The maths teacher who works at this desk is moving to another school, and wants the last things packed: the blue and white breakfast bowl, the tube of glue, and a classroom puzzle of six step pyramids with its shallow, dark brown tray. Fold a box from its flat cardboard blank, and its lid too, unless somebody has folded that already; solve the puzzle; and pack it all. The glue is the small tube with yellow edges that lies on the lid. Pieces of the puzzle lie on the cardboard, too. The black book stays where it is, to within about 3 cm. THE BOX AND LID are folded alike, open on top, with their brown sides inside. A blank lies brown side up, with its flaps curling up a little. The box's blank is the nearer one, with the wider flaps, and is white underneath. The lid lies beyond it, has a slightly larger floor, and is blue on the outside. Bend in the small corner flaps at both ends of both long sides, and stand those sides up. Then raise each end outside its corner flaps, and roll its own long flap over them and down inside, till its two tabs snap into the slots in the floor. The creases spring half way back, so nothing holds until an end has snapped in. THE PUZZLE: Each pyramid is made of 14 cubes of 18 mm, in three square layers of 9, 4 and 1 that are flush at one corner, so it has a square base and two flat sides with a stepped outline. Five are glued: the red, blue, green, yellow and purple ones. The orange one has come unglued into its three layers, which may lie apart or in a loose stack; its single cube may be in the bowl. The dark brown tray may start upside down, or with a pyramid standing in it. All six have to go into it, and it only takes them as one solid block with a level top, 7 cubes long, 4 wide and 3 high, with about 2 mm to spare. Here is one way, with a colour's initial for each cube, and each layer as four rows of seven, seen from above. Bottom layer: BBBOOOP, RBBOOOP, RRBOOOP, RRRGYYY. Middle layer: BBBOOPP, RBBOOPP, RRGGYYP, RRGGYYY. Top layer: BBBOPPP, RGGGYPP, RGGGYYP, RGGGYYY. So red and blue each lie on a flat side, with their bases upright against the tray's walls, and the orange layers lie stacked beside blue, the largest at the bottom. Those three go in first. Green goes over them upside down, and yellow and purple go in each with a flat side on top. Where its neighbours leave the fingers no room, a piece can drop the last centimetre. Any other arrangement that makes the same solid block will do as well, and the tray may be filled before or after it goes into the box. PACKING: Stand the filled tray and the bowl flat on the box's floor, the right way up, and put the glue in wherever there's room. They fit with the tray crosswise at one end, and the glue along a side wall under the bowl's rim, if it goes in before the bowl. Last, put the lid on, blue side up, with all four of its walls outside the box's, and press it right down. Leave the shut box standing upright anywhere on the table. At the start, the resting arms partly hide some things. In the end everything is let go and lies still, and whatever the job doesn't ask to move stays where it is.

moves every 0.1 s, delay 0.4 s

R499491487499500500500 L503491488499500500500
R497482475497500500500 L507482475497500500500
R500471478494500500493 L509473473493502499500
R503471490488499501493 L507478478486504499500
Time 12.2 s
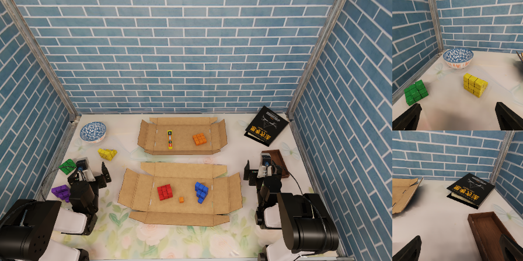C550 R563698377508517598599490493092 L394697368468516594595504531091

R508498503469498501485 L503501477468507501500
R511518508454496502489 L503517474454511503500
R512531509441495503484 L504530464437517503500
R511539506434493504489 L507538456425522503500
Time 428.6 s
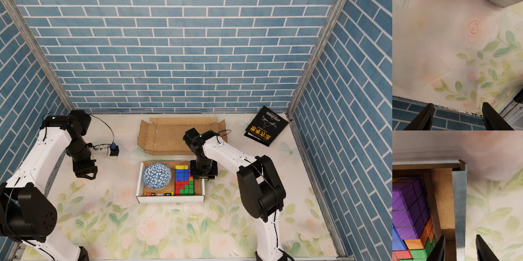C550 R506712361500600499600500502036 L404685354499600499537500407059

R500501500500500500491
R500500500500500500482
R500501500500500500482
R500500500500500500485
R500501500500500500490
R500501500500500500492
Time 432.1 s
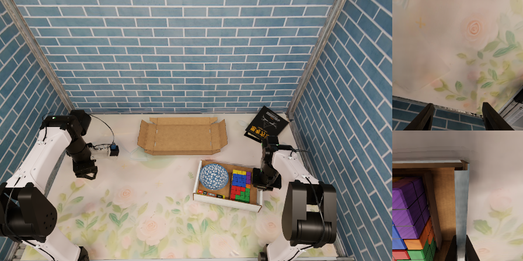C550 R565712351499600500598501479008 L404685354499600499537500407059

R537498476501517499493
R536498479501519499492
R534498482501521499493
R532498487502523499493
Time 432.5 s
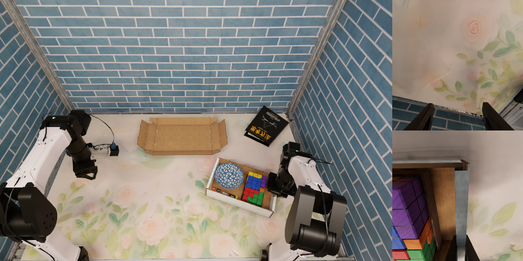C550 R577712345499600500593501464008 L404685354499600499537500407059

R530497492502524498493
R528496496503527498493
R527496500503529498493
R528496501503533498492
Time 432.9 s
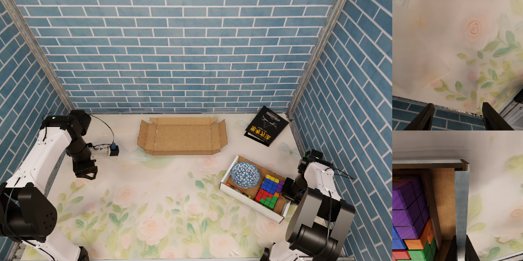C550 R590712338499600499582501443008 L404685354499600499537500407059

R529497501503536497492
R522497502503528497492
R515497503503518497492
R507497502501510498493
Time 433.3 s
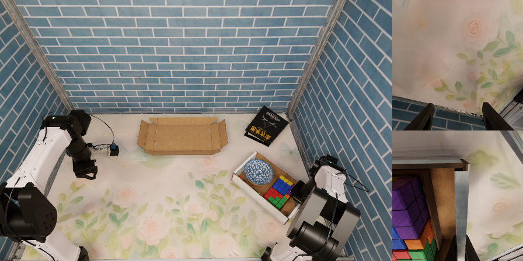C550 R596712335498600499565501424008 L404685354499600499537500407059

R503497500500506498493
R503497501500505498493
R504497501500504498493
R504497501500504498493
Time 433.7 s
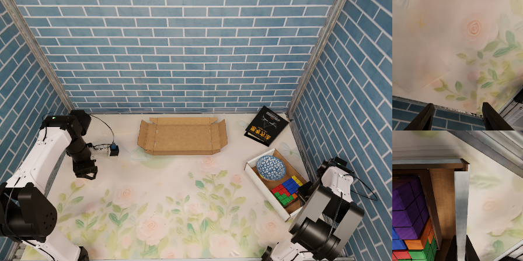C550 R599712334498600500549501413008 L404685354499600499537500407060

R504497501500503498493
R504497501500503498493
R504497501500503498493
R504497501500503498493
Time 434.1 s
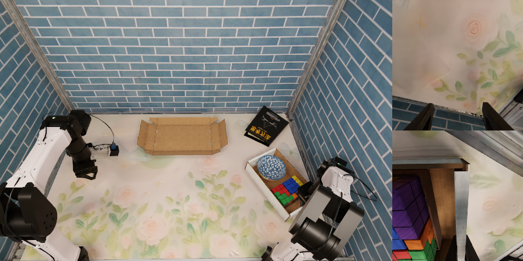C550 R599712334498600500548501412008 L404685354499600499537500407060

R504497501500503498493
R504497501500503498493
R504498501500502498493
R503498501
R503498501
R503498501
R503498501
R503498501
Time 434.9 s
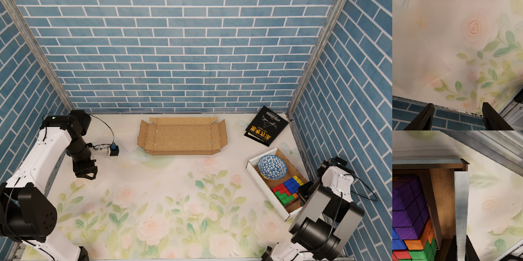C550 R599711334498600499546500411008 L404685354499600499537500407060

R503498501
R503498501
R503499501
R503499501
R503499501
R503499502
R503499502
R503499502
R503500501
R503500501
R503500502501500498527
R502500502501500498527
R501500501501499499521
R497502499
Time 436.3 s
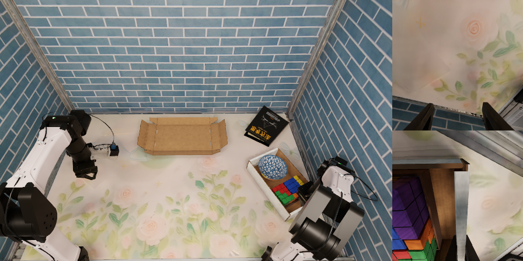C550 R600711334498600499545500411008 L404685354499600499537500407060

R496502498500497502500
R495502498500497502500
R496502499501497502500
R497502499501498503500
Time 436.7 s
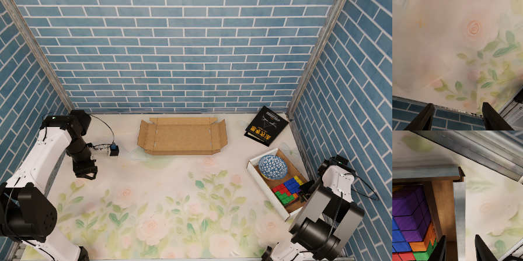C550 R602710335501600500543499410034 L404685354499600499537500407060

R495502497500498503500
R493502495499497504500
R491485494499497504500
R491467494500497504500
R492451495501497503500
R490445492500497504500
R479453493497490504500
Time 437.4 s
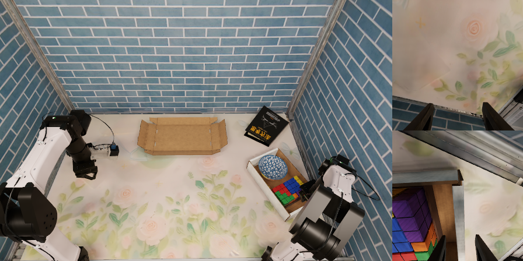C550 R602709335502600500542499409034 L404685354499600499537500407060

R469462495495483504500
R451485505494470501500
R439502515495458498500
R431513523496450495500
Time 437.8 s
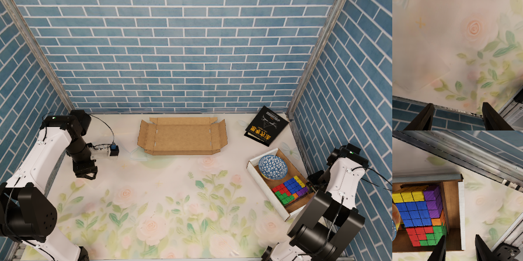C550 R605691338506600505542502409034 L404685354499600499537500407060

R431518527497447493500
R434521533498446492500
R436522536499446491500
R437519541500446490500
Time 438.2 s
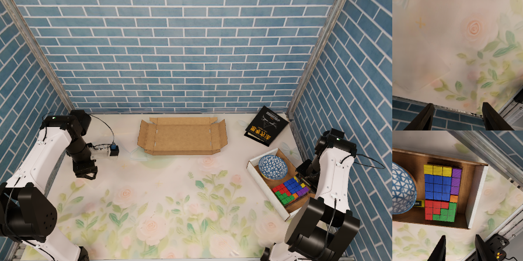C550 R588687344508600504570497428034 L404685354499600499537500407060

R437518544501445489500
R436515545502444489500
R436512547503444489500
R435513545503443488500
